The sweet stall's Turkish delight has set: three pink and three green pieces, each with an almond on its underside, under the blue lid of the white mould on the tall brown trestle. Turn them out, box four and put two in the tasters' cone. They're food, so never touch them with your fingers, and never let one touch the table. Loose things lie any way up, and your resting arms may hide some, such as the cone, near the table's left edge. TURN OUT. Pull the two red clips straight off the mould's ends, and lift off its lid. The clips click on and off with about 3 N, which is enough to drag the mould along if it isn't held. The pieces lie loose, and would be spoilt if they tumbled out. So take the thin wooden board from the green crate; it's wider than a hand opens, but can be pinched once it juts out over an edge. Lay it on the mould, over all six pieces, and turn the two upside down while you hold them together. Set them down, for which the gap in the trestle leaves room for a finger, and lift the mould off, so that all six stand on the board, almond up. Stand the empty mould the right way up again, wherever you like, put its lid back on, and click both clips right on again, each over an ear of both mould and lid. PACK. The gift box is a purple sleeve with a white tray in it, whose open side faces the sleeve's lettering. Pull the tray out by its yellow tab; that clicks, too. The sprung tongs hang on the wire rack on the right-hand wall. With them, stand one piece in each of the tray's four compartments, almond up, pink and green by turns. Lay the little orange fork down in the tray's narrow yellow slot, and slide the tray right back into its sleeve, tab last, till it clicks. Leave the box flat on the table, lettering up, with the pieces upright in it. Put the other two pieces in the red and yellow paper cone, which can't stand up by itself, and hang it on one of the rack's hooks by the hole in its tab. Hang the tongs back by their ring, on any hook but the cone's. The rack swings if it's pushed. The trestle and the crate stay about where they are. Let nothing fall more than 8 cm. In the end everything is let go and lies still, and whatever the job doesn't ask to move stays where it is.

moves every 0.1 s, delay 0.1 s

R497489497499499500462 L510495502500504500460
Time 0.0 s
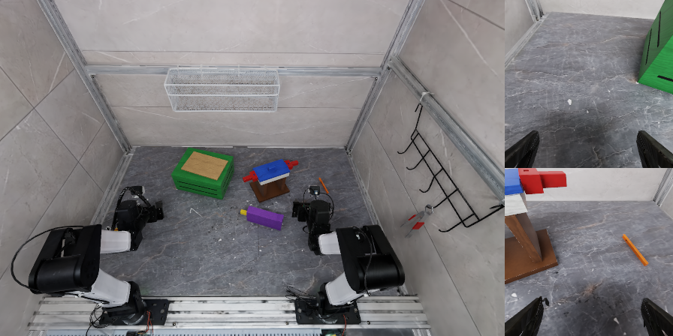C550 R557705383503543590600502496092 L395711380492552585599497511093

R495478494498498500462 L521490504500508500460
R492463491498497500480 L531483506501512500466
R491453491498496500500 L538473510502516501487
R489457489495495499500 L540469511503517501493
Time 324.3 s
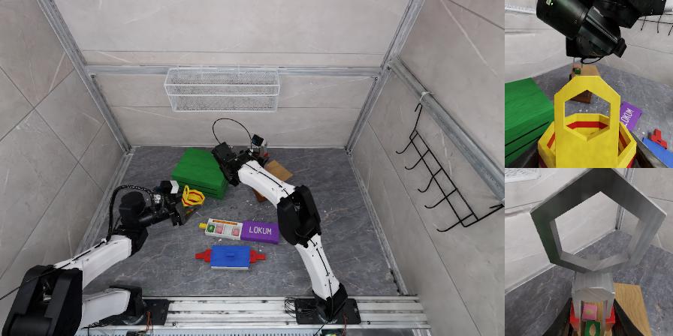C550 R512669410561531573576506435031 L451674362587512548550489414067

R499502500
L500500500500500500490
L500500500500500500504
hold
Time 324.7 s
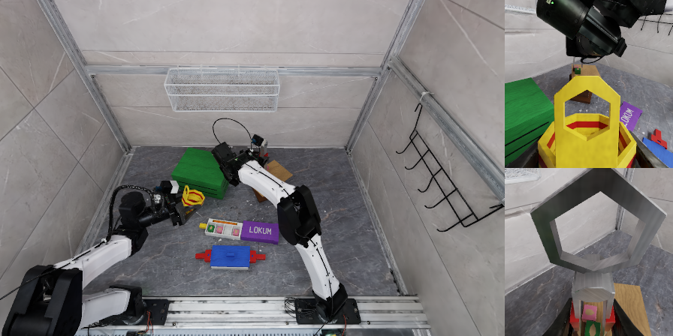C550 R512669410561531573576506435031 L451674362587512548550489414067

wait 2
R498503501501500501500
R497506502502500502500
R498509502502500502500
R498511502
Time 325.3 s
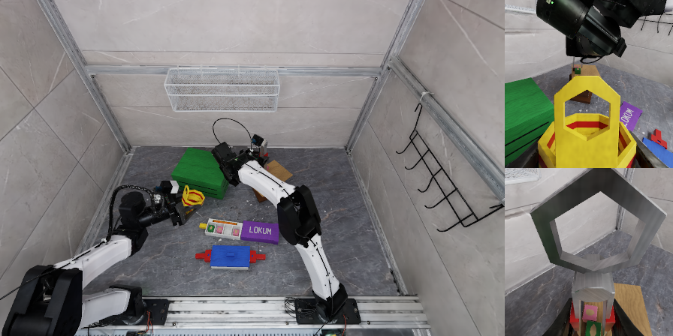C550 R512669411560531573576507435031 L451674362587512548550489414067

R499512501
R498510502
R499510500501500501500
R500509499500500500500
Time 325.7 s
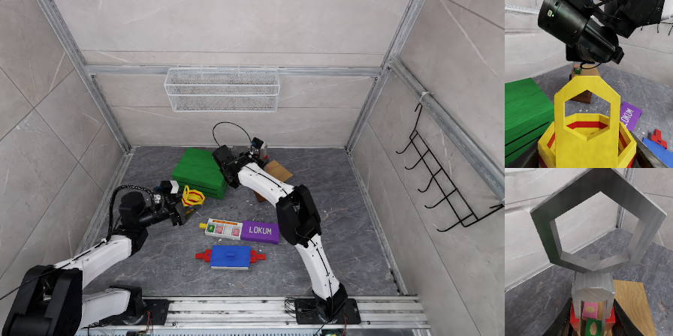C550 R512672411560531573576507435031 L451674362587512548550489414067

R501509499
R500506499
R500503500
hold
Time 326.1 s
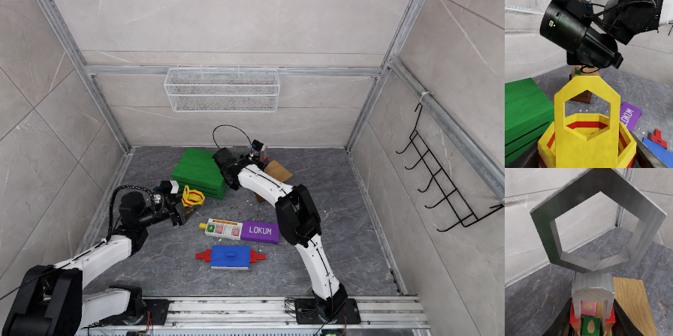C550 R512675410561531573576505435031 L451674362587512548550489414067

hold
R500501500500500500492
R500501500500500500492 L500500500500500500490
R500500500500500500492
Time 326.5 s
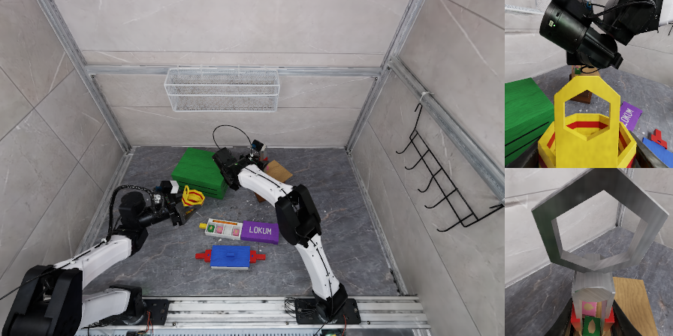C550 R512675410561531573576506435027 L451674362587512548550489414068

R500500500500500500494 L500500500500500500504
R500500500500500500495
R500500500500500500495
R500500500500500500505 L500500500500500500490
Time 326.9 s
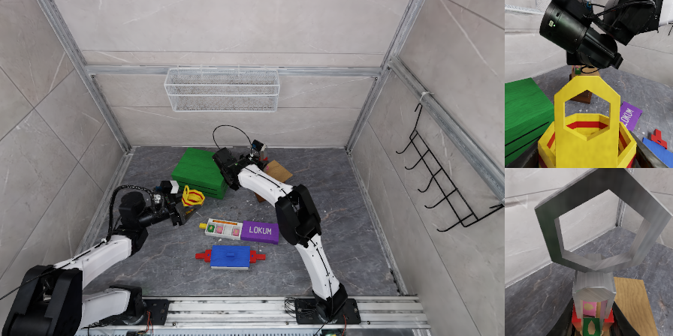C550 R512675410561531573576506435026 L451674362587512548550489414068

hold
R497493498 L500500500500500500504
R494486496
R493479494 L500500500500500500490
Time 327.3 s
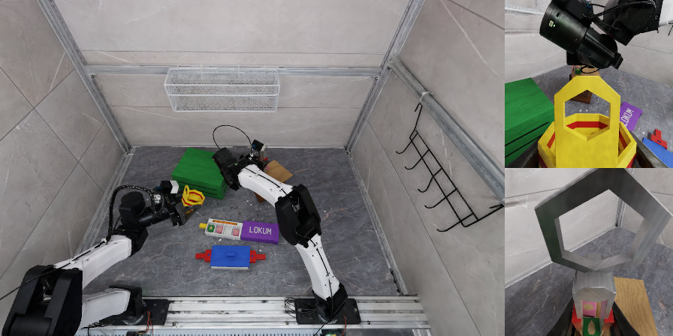C550 R512674410561531573576505435026 L451674362587512548550489414068

R493475494501500501500
R494480492500496500500 L500500500500500500504
R495486490499493499500
R499486490499489499500 L500500500500500500490
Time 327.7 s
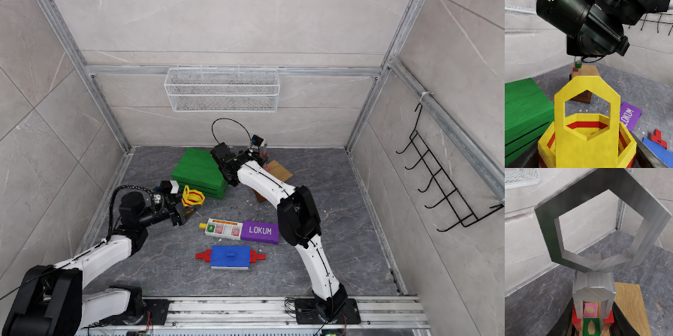C550 R512668409560531574576507435026 L451674362587512548550489414068

R499480494500486501500
R496479496501482503500 L500500500500500500504
R493480499502480504500
R488486500501477504500
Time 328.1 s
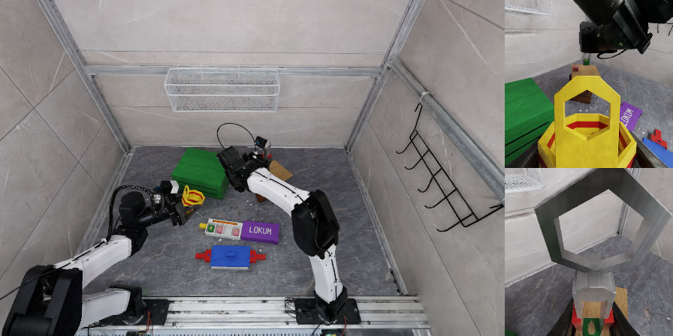C550 R515664404553530579582503444026 L451674362587512548550489414068

R484488500501475503500 L500500500500500500490
R477491498502472503500
R473492495502470504500 L500500500500500500504
R469492493502468504500
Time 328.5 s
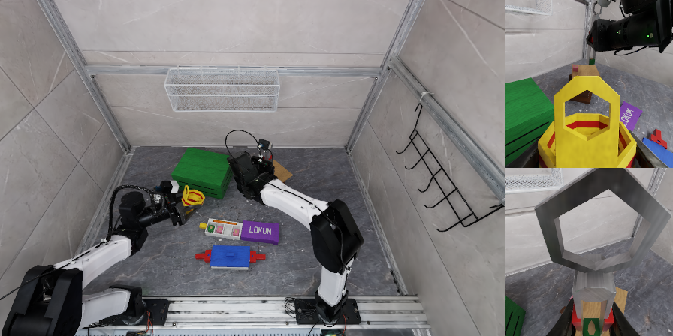C550 R514662400536531588592502461026 L451674362587512548550489414067

R466491492503467505500
R466491492503467505500 L500500500500500500490
R467491491503467504500
R466491490503466504500 L500500500500500500504
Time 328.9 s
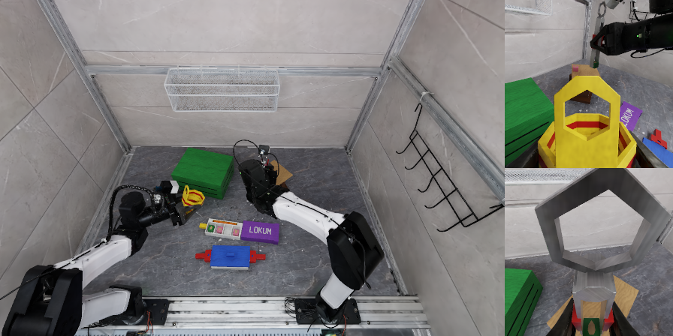C550 R511663395513533593599502486026 L451674362587512548550489414068

R465491488504466504500
R465492487504466505500 L500500500500500500490
R464492486504465505500
R463494484504464505500 L500500500500500500504
